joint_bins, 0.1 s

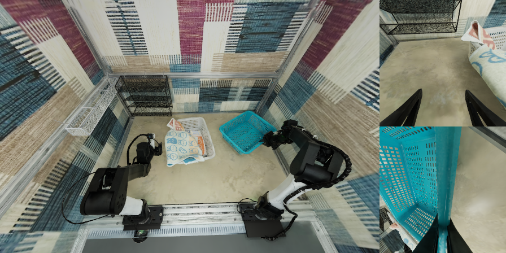R joints -29 105 76 -46 -26 32, 376 -429 92, 40 26 -88, -74 -47 -48, 12. L joints -1 87 24 38 4 3, 388 286 89, 89 -8 -45, -10 -99 -2, 76. Camera -42 58 793, 63 -1 -78, -3 -100 -1

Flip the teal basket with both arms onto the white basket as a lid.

128 126 134 120 128 128 0 129 129 146 100 129 124 149
